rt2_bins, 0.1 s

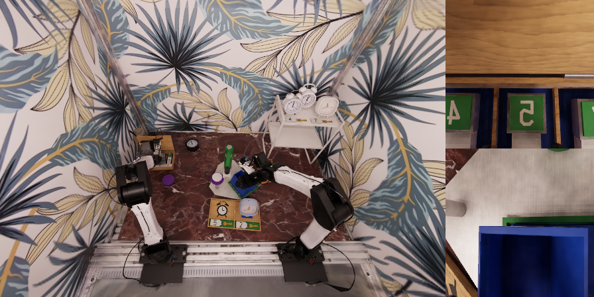R 319 -65 72, 17 54 -83, 53 -76 -39, 84. L 497 422 33, 61 4 -79, 7 -100 0, 41. Camera -94 68 887, 62 -3 -79, -1 -100 3

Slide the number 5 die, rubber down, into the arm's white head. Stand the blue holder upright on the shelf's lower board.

0 128 128 128 128 128 128 16 128 128 126 128 128 128 143
